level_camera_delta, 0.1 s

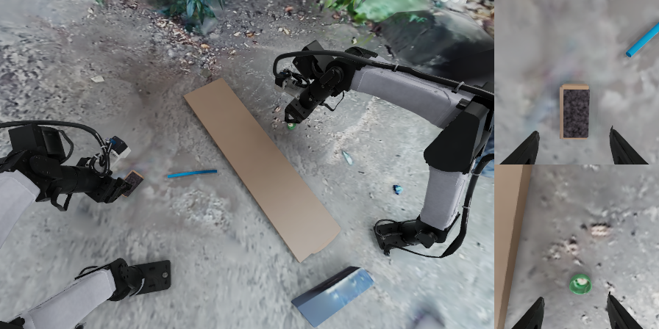R 195 560 391, -20 97 15, 63 1 78, 59. L -309 562 153, 19 94 27, 84 -2 -54, 65. Camera 632, 7 93 35, 100 -8 0

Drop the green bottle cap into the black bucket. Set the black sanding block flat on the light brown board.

R511540493497500496501 L500517503501501500501
